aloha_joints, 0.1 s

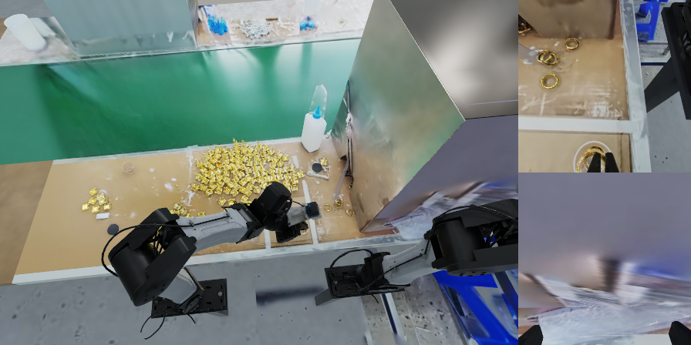R joints -98 94 80 -86 -56 -104, 105 -531 224, 84 -2 -55, 0 -100 3, 95. L joints -55 88 38 4 26 24, 153 -95 72, -1 -75 -66, -100 0 1, 6. Camera -93 47 840, 50 -3 -87, -10 -100 -2
[-0.953, 1.543, 0.660, 0.065, 0.460, 0.420, 0.06, -1.703, 1.642, 1.404, -1.496, -0.978, -1.808, 1.00]

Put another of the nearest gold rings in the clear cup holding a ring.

[-0.951, 1.575, 0.626, 0.166, 0.461, 0.421, 0.02, -1.703, 1.642, 1.404, -1.496, -0.978, -1.808, 1.00]
